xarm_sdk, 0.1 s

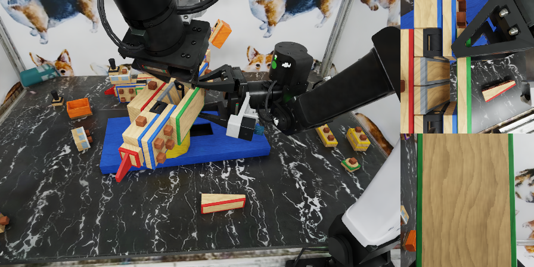R 263 -51 220, -7 100 1, -2 -1 100, 64. L 190 -24 308, 44 -20 -87, -42 -91 0, 40. Camera -158 -35 505, 74 -4 -67, -6 -100 0
right.set_servo_cartesian([263.4, -51.4, 219.9, 89.6, 1.2, -175.9])
right.set_gripper_position(586)
left.set_servo_cartesian([190.4, -24.1, 307.6, -179.8, -29.2, -25.2])
left.set_gripper_position(367)

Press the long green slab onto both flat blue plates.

right.set_servo_cartesian([261.0, -51.9, 231.1, 88.9, 3.7, -176.4])
right.set_gripper_position(217)
left.set_servo_cartesian([190.4, -21.5, 308.8, -179.5, -29.6, -25.1])
left.set_gripper_position(363)
